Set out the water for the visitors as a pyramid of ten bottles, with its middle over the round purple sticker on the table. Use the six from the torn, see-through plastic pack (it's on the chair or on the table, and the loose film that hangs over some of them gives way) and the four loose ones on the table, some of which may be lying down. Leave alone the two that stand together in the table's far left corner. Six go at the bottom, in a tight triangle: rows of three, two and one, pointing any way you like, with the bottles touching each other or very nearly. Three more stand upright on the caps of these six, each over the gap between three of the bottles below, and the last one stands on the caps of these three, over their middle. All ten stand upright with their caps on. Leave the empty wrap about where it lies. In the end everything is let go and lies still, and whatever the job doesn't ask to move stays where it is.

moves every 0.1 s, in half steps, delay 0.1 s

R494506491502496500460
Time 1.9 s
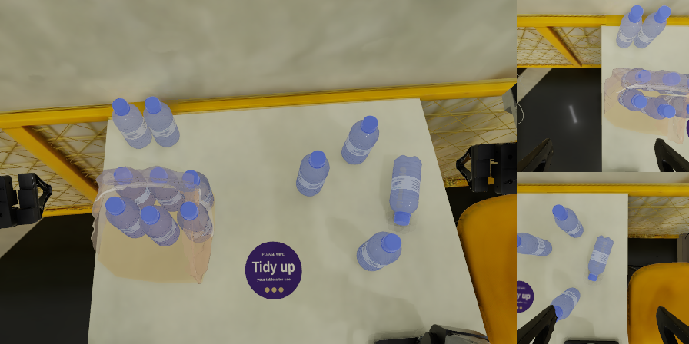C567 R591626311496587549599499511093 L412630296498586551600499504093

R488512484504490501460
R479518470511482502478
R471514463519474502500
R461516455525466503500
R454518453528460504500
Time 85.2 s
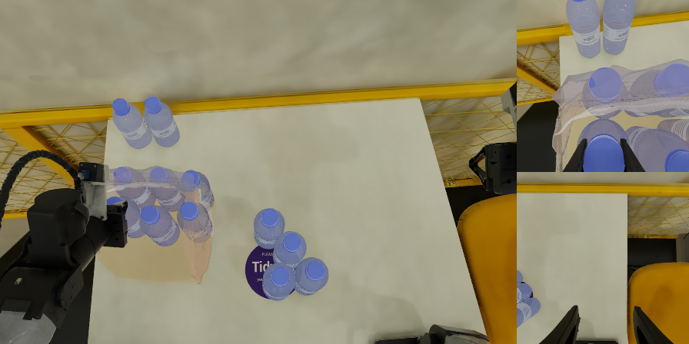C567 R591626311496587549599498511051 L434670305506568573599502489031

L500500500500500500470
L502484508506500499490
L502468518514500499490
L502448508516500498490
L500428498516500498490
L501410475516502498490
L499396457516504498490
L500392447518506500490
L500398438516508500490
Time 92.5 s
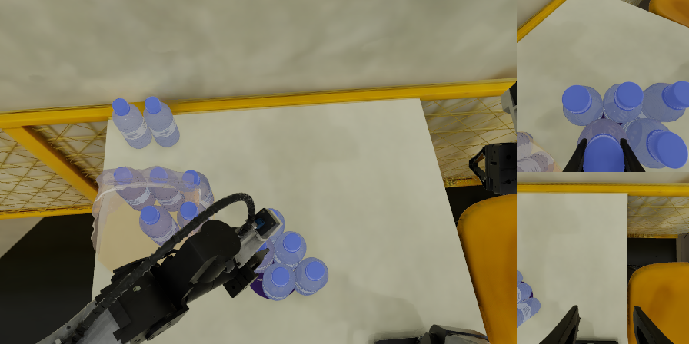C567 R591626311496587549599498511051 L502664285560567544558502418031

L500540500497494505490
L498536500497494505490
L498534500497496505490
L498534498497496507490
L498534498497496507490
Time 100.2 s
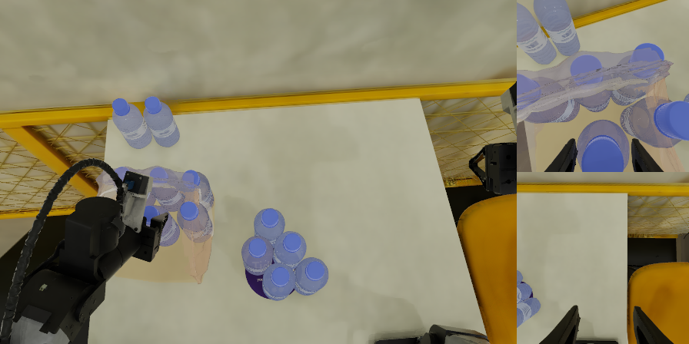C567 R591626311496587549599498511051 L451670301523569569594502467051

hold
L500498500500498500460
L500498500500498498460
L500498500500500498466
L500498500500500498471
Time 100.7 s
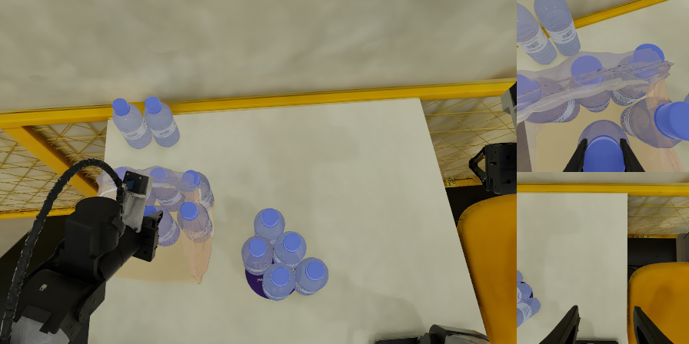C567 R591626311496587549599498511051 L451670301523569569594502467030

L500498500500500500471
L500498500500498500471
L502484510505498497490
L506468517513500495490
L506446509515500495490
L504424499517500494490
L495408477515506495490
L489396461516510496490
L498404447516522496490
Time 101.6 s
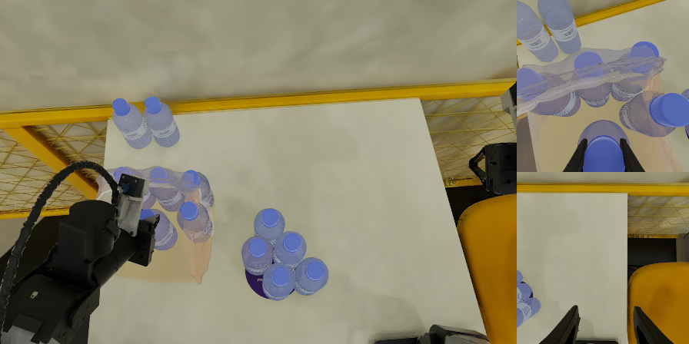C567 R591626311496587549599498511051 L450666298523569569594502467030

L510424434512532499490
L538446432506540501490
L561456435504544501490
L577458444508546498490
L582458447509546496490
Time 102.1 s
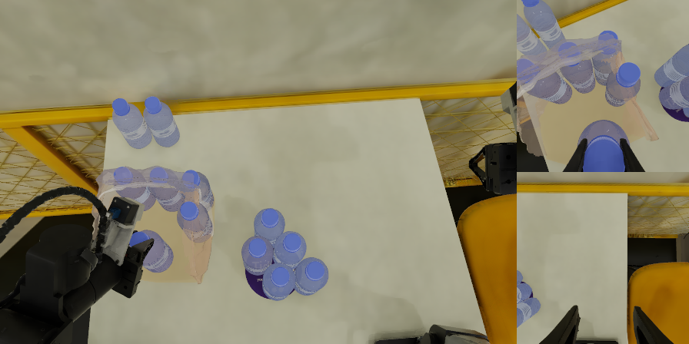C567 R591626311496587549599498511051 L453660285534570563587502451030

L579456451513542493490
L578456454513540493490
L581456459513538493490
L580456463512534491490
L584460471512530491490
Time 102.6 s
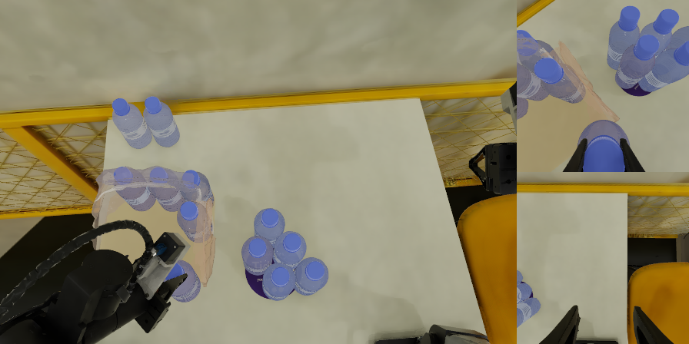C567 R591626311496587549599498511051 L469660271551572547568501427030

L585462479512526489490
L565460498513516487490
L564458510515510484490
L566456518516508482490
L572456519516508482490
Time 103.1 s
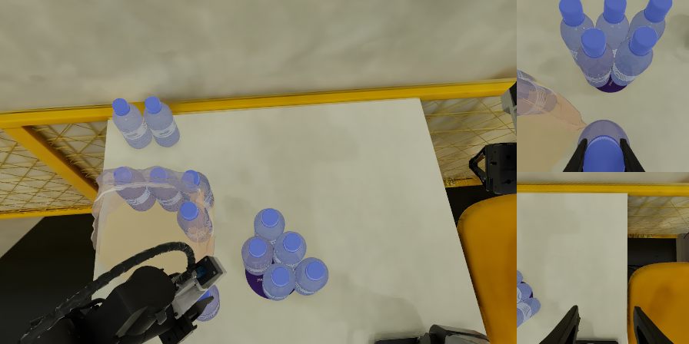C567 R591626311496587549599498511051 L479664265555576536555501416030

L559456517514506480490
L552454523516502480490
L549454526516500480490
L551458525514502480490
L547460524514502482490
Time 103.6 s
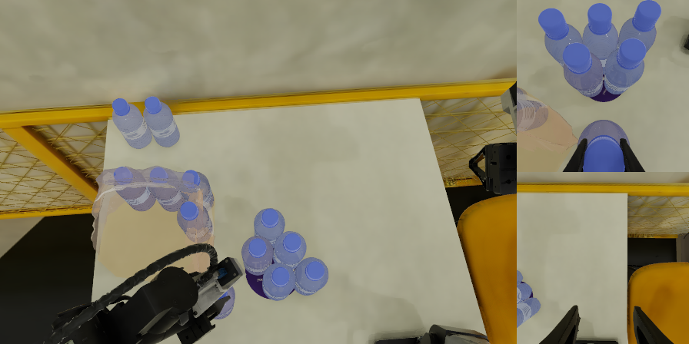C567 R591626311496587549599498511051 L486665265556575534551501414030

L544458523514500482490
L544458521514500482490
L542460521513500483490
L540460524513500483490
L536458523513500483490
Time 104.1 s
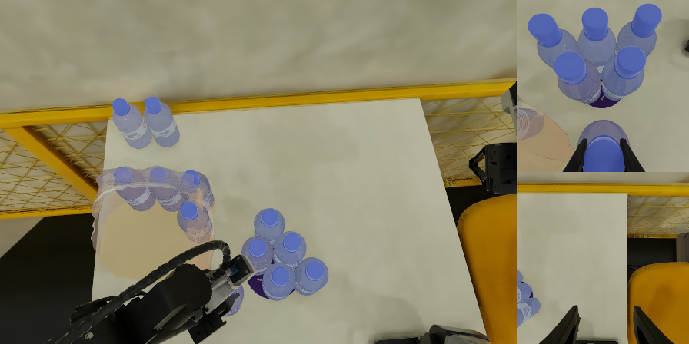C567 R591626311496587549599498511051 L489667266556575534551501414030

L533454519514500480490
L529452518514500480490
L526452517513500483490
L526456515513500483490
L523456513513500485490
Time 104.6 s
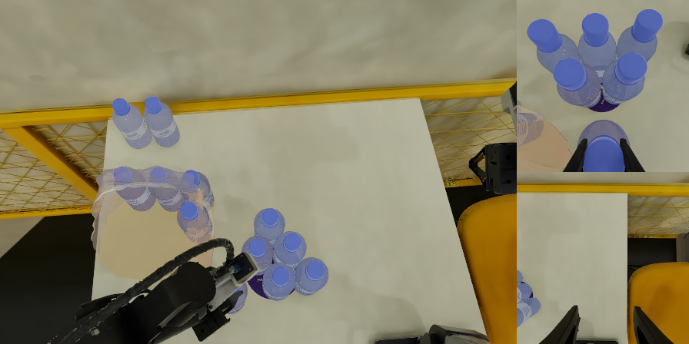C567 R591626311496587549599498511051 L491667267557574535551501414030

L522458514511500485490
L517462511510500488490
L512470508506500490490
L507480505505500493490
L502492502
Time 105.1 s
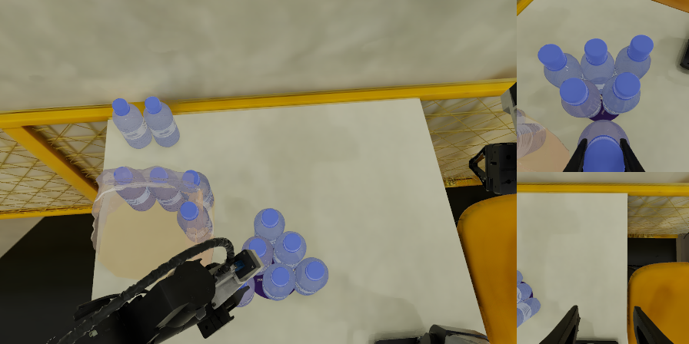C567 R591626311496587549599498511051 L494663269562569538551502414030

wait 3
L498504498
hold
hold
L498504498
L498504498
L498504498
L498504498
L502510500
L504516501
L509528502498500502490
L513536503
L511538504
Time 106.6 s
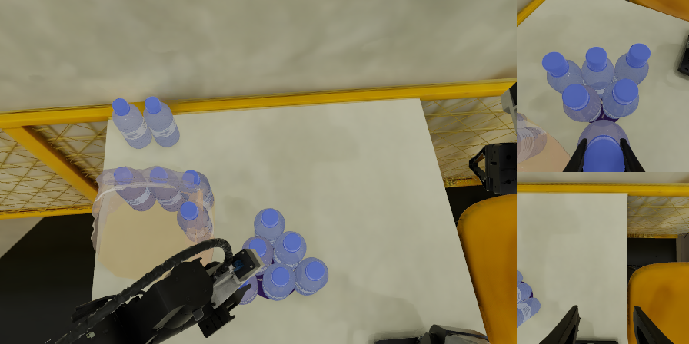C567 R591626311496587549599498511051 L494662270563567539551502414030

L509538504
L509532504
L509532502
L507534503
L507534503499500504490
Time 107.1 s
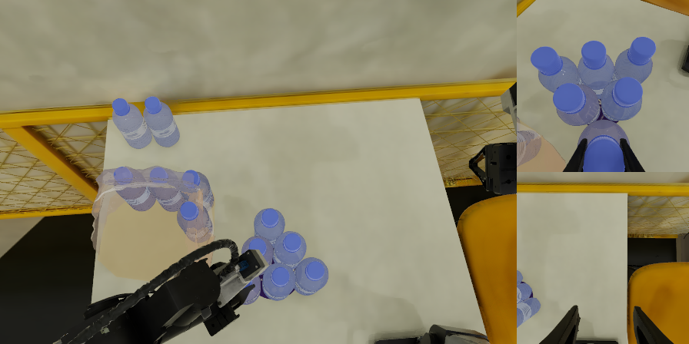C567 R591626311496587549599498511051 L496666270563568538551502414030

L505532503
L504526501
L502520500
L502518500
L500518500
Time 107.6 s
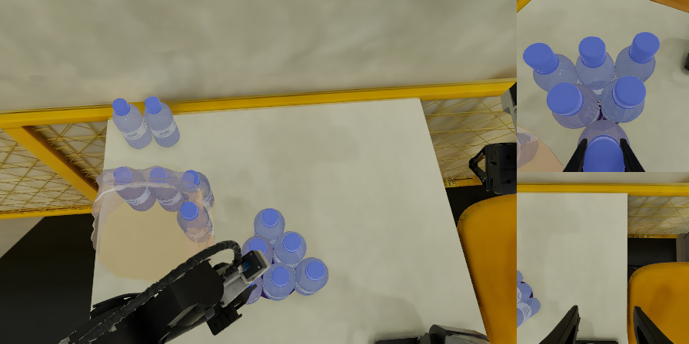C567 R591626311496587549599498511051 L497668270563568538550502414030

L500518500
L498518500
L498512498
L500506500
L498504498
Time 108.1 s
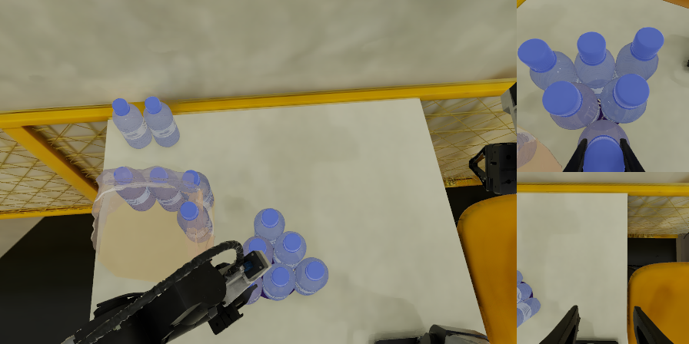C567 R591626311496587549599498511051 L497670270562568538550502414030

L498504498
L498506498
L498504498
L498504498
L498504498
L498504498
L498504498
L498504498
L498504498498500502523
L498504498498500502523
L498504498498500502520
L495508497
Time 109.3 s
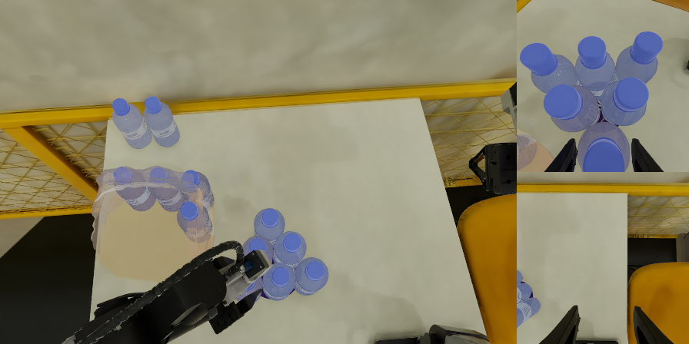C567 R591626311496587549599498511051 L497669271563567539551502414051

L495508495
L495508495
L490498494
L488488492
L484466491
L481444490
L475424489502494498500
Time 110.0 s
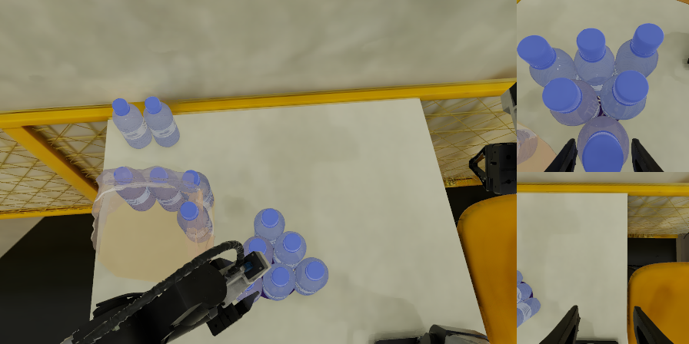C567 R591626311496587549599498511051 L496668270561570538550502414052

L469418489500490498500
L455430500498482500500
L441444511497478503500
L428466527497472505500
L421478540497468505500
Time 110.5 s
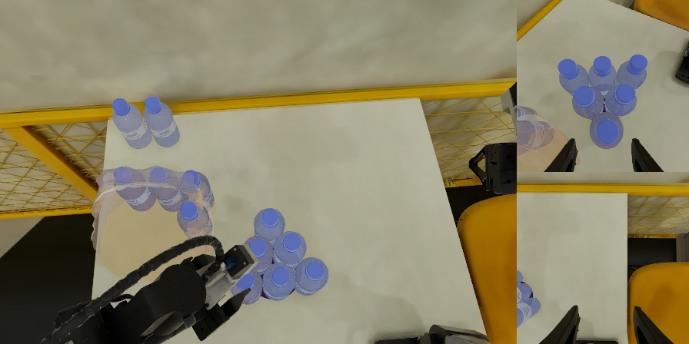C567 R591626311496587549599498511051 L491653270561567543556502418052

L422486546497466505500
L425488550498468502500
L429488551500470502500
L432490552500472500500
L440494552502474500500
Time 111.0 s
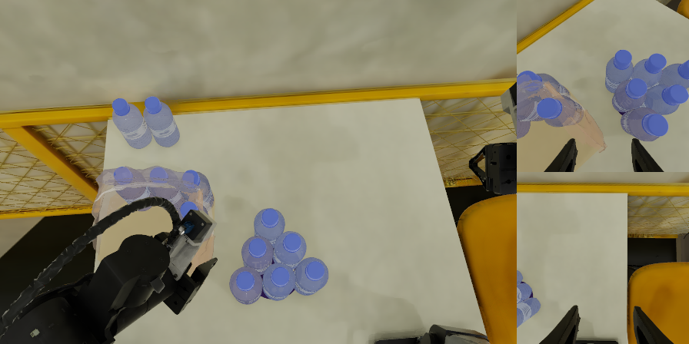C567 R591626311496587549599498511051 L476652281547569555575502433052

L444498554502476500500
L469498534502488500500
L479508535503492497500
L488512536503496497500
L486520540503494497500
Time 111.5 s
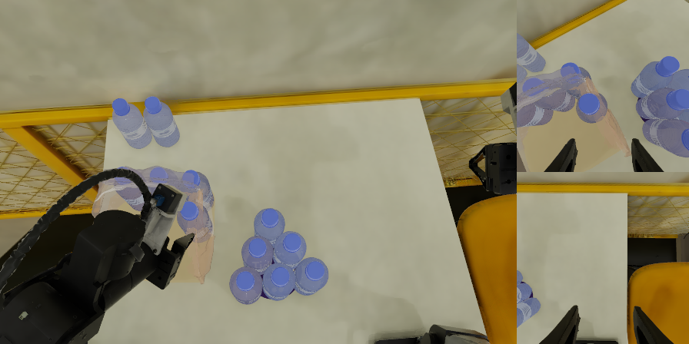C567 R591626311496587549599498511051 L467653289537569562584502447052

L494518528
L502518520
L506516517
L506520517
L504520518502502500500
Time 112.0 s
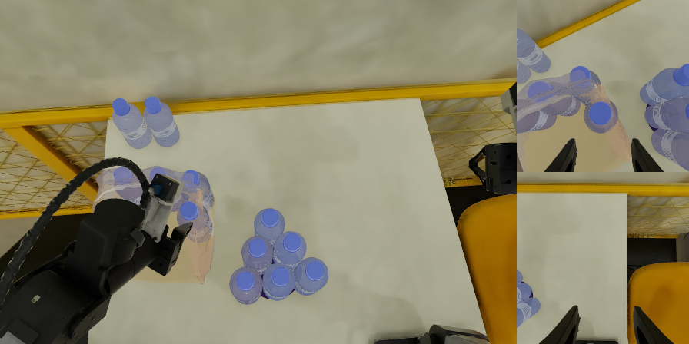C567 R591626311496587549599498511051 L466657294535569563586502450052

L504516516
L504514516
L504516516
L501516514
L500512510
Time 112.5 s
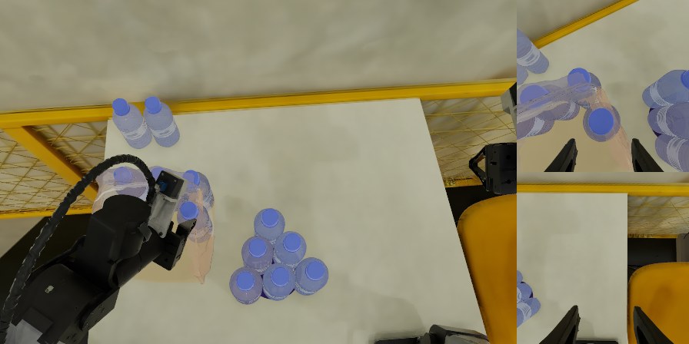C567 R591626311496587549599498511051 L467660296535569563587502450052

L499506506
L501502504
L498504502
L498504502
L498504500
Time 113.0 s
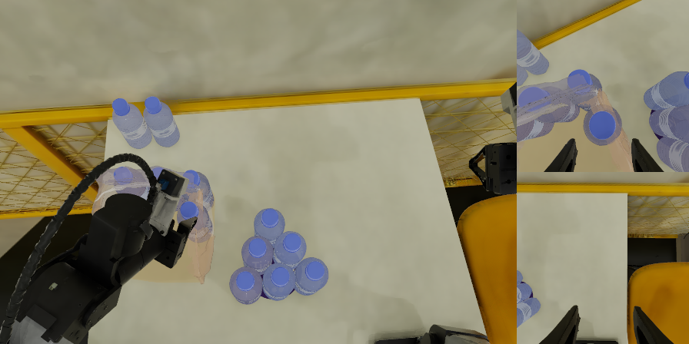C567 R591626311496587549599498511051 L467660297535569564587502450052

L500504500
L500504500
hold
hold
hold
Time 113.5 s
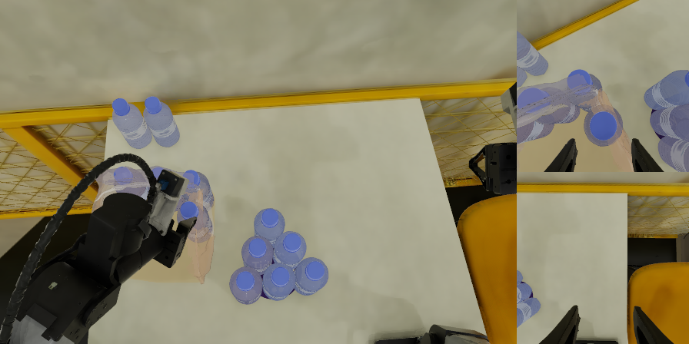C567 R591626311496587549599498511051 L467661297536568563586502449052

hold
L503508503
L504514507
L507522515500498500500
L510524518
L510518518
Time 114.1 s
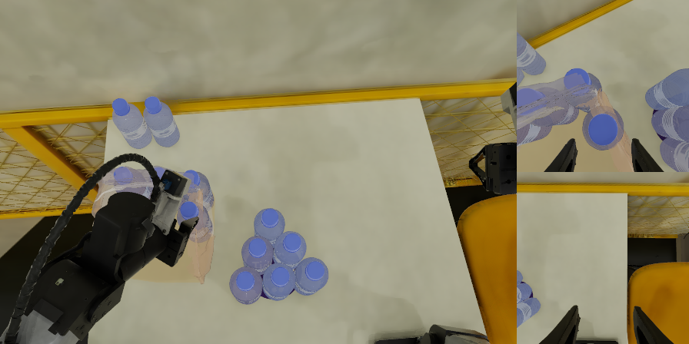C567 R591626311496587549599498511051 L467664298536569563586502449052

L508512519
L508508517
L507508515
L507510513
L507512513
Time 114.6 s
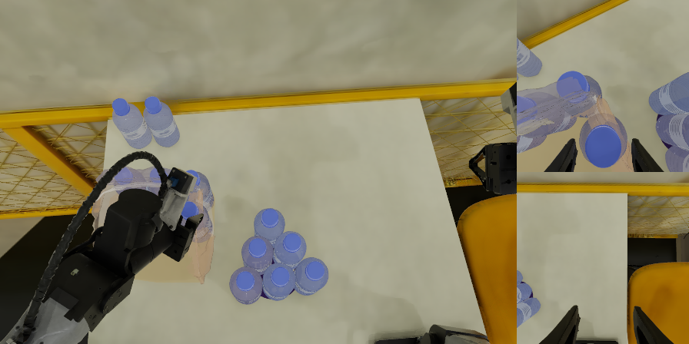C567 R591626311496587549599498511051 L469667301536569563586502449052

L507512513
L505508511
L504502507
L501498504
hold
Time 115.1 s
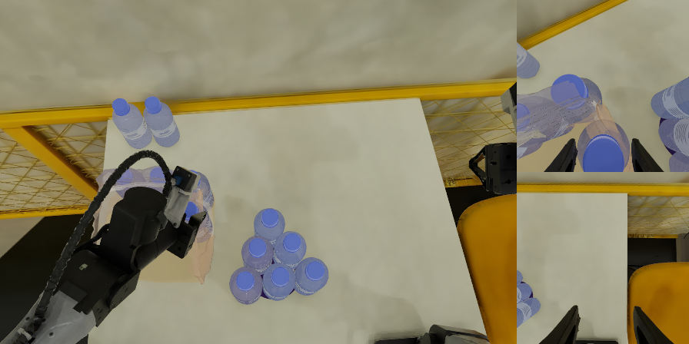C567 R591626311496587549599498511051 L469669303536569563586502449052

hold
hold
L500500502500496498460
L500500500500498498460
L500500500500498498467
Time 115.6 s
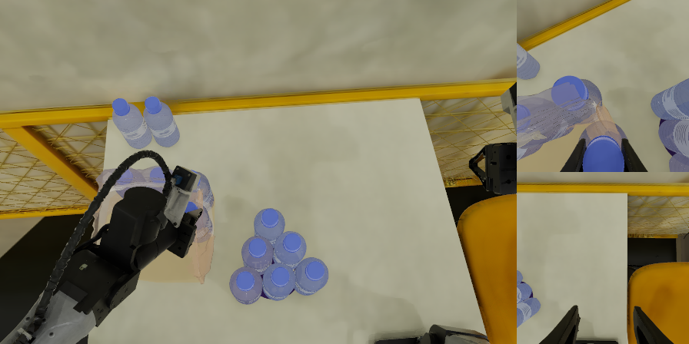C567 R591626311496587549599498511051 L470669303536568564586502449032

L502500500500498498471
L502500500500498498471
L500500500500498500471
L504484507505498497490
L507468515511500493490
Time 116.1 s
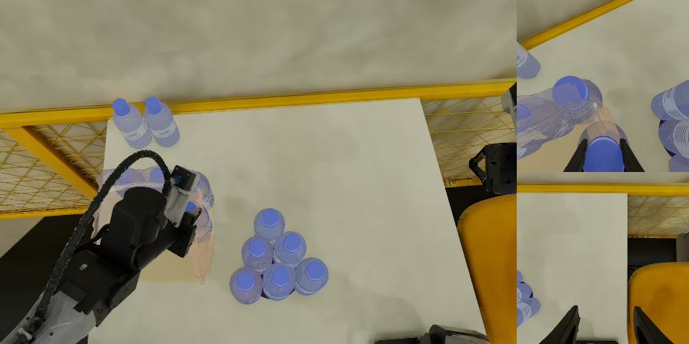C567 R591626311496587549599498511051 L469669303536568564586502450030

L506446509513500493490
L507426503515500493490
L492404492515504493490
L474384485515506495490
L469368489517514494490
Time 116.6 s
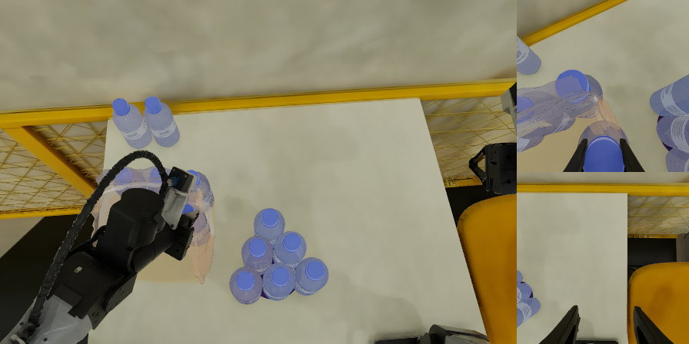C567 R591626311496587549599498511051 L468667301535569563587501450030

L466366493518520496490
L498374490514526499490
L529382481512530499490
L554386477510530498490
L567390479509530496490
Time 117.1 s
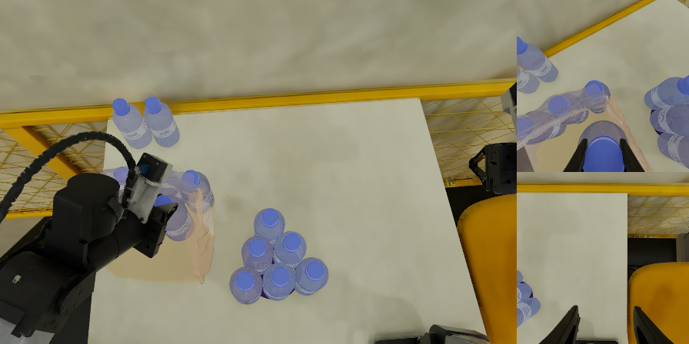C567 R591626311496587549599498511051 L463649299539568562584502445030

L569396480507528496490
L566398483508526498490
L566398485507526496490
L567400487509524496490
L569404487509522496490
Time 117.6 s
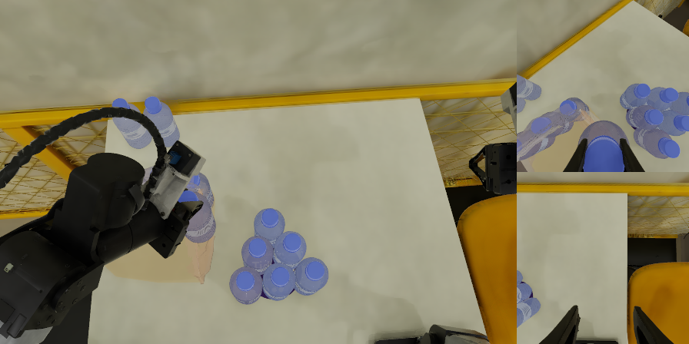C567 R591626311496587549599498511051 L477636296548570553574501432030

L571408486509522496490
L573412488509520496490
L574418490507518496490
L550434493509512494490
L545450492509508494490
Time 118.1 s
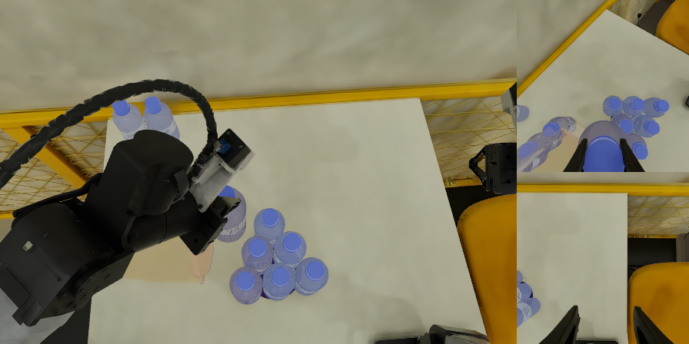C567 R591626311496587549599498511051 L492625294554571545563501422030

L543460490507506494490
L550456493509506494490
L542454497510504490490
L533456499512502489490
L525458503512500489490
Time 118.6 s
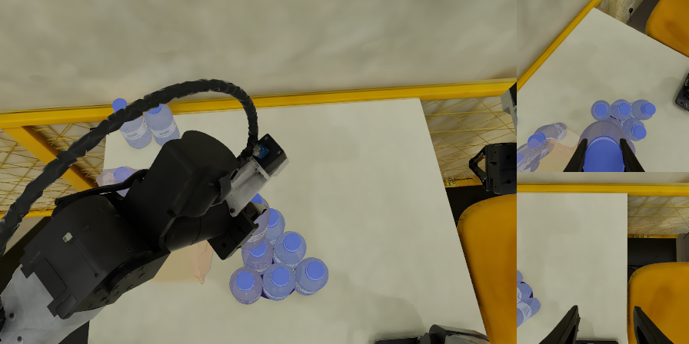C567 R591626311496587549599498511051 L500625291555573541559501419030

L530460504514500489490
L530460504513500487490
L530458506513500487490
L530456507515500484490
L531460509513500487490
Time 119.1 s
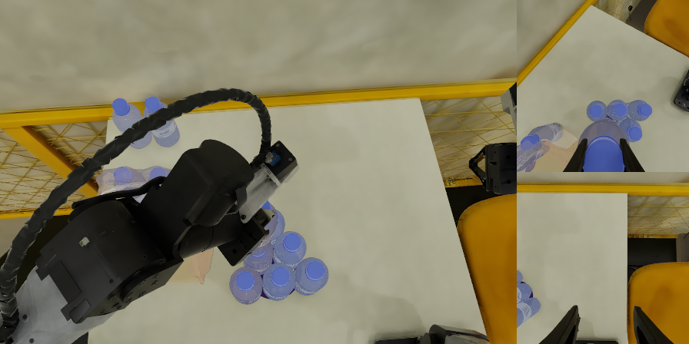C567 R591626311496587549599498511051 L503627290554574540559501419030

L531460509513500487490
L527460510513500487490
L521456512515500484490
L517452511515500484490
L515452511515500484490
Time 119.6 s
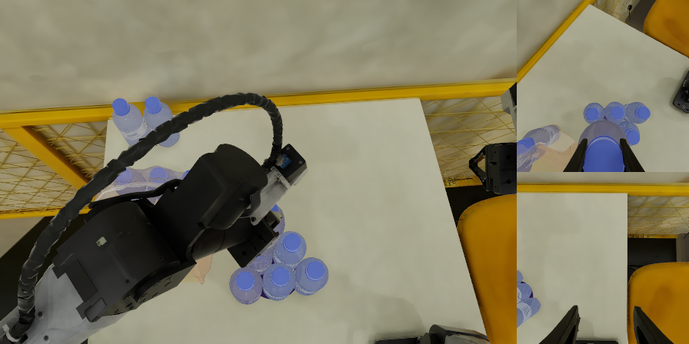C567 R591626311496587549599498511051 L505628289554574540559501420030

L512454510513502487490
L512454508513502487490
L512456508513502487490
L509460504512502489490
L505466503510502492490
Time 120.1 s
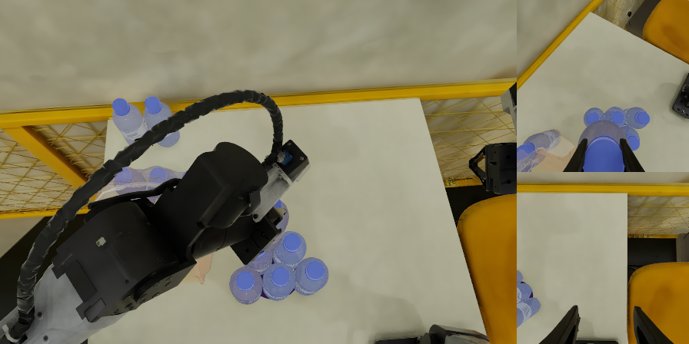C567 R591626311496587549599498511051 L507626291556572542560501420030

L500474500507500494490
L498484498
L495490497
L495496497
L497498497
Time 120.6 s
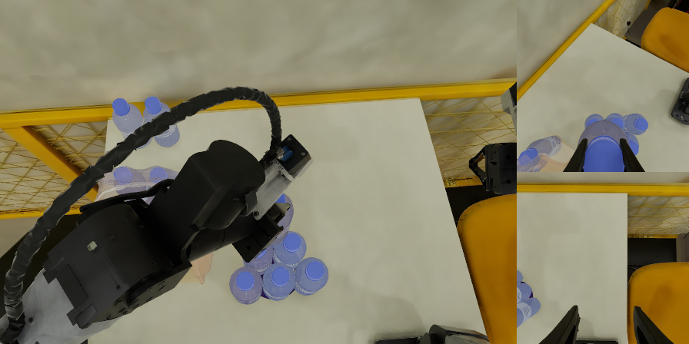C567 R591626311496587549599498511051 L507622291558568545560502420030

hold
L500504498
L498504500
L498504500
L498504500
L498504500
L500504500
L500504500
L498504500
L502510500
L504516499
L506526499497502503490
L508536498
L510534498
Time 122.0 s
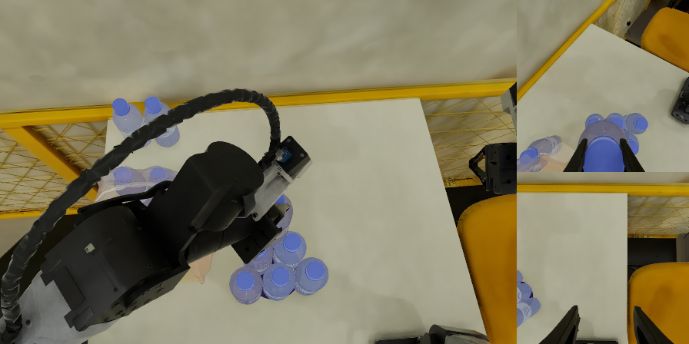C567 R591626311496587549599498511051 L507623291558568544559502420030

L512530497
L512522497
L510520498
L508522498
L508522500
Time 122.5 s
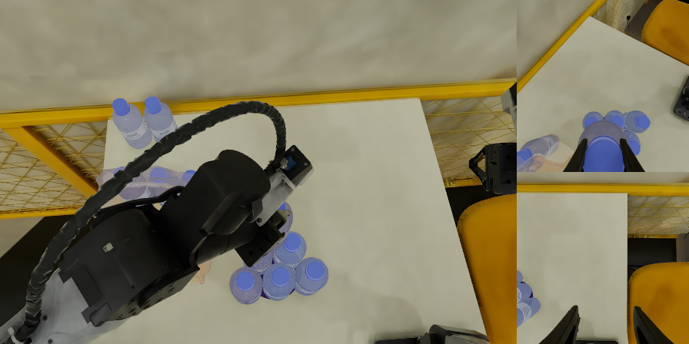C567 R591626311496587549599498511051 L508628290557570543559502419030

L508518500
L508512500
L506506501
L504504501
L504506499
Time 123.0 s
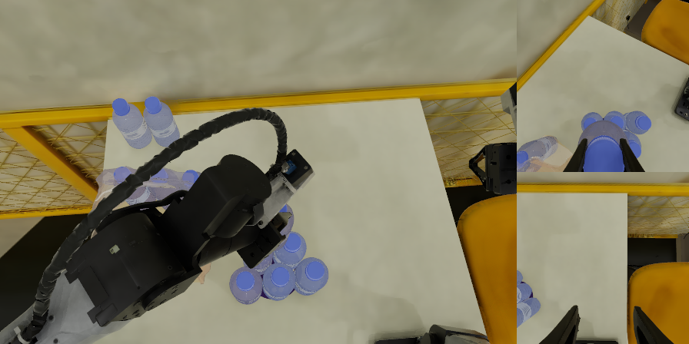C567 R591626311496587549599498511051 L509630290558569543558502419030

L504506499
L502504500
L502504500
L500504500
L500504500
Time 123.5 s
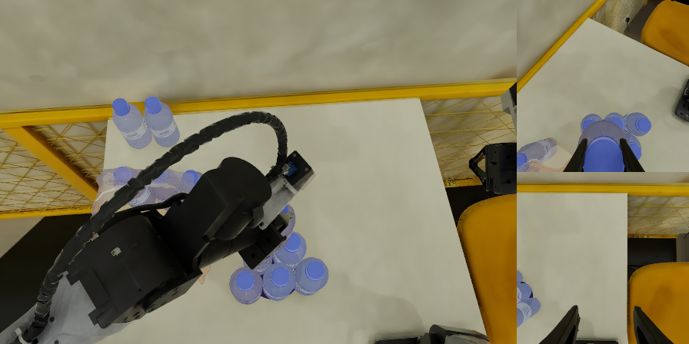C567 R591626311496587549599498511051 L509630290558569544558502419030

L500504500
L500504500
L500504498
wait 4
L500504500498500500523
L500502500498500500523
L500504498498500500520
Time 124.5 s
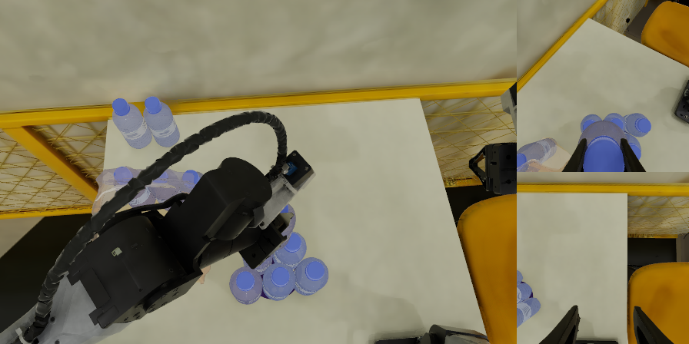C567 R591626311496587549599498511051 L509629291559568544559502419041

L495512497495500505500
L495518495495500507500
L495518495495500507500
L490508492495500507500
L488496490495500507500
L481474488497498505500
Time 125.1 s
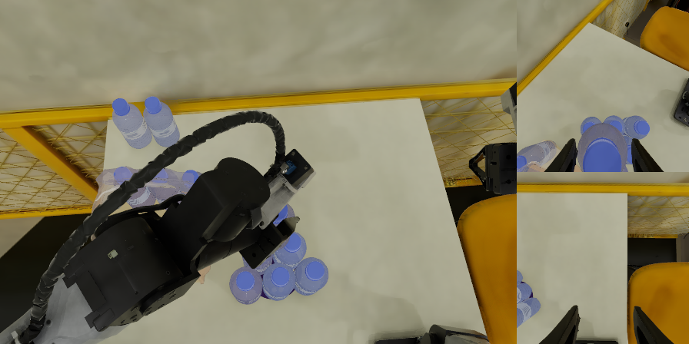C567 R591626311496587549599498511051 L509629290559567545559502419051

L478454484
L461454482502486498500
L444462478505476495500
L425492486507466494500
L414516501509460494500
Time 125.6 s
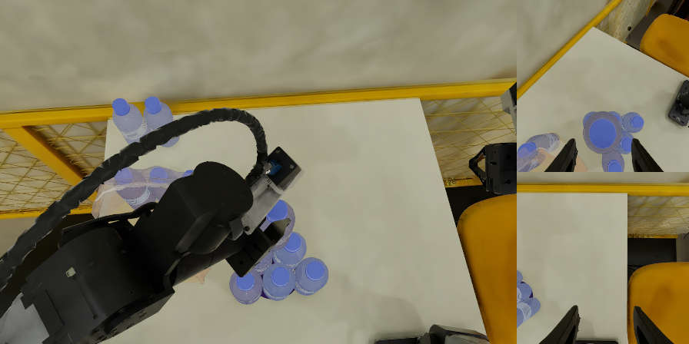C567 R591626311496587549599498511051 L504620287559565549563501422051

L420544520509456494500
L434554533510456492500
L443556539514458491500
L444550543516458488500
L444544543518460488500
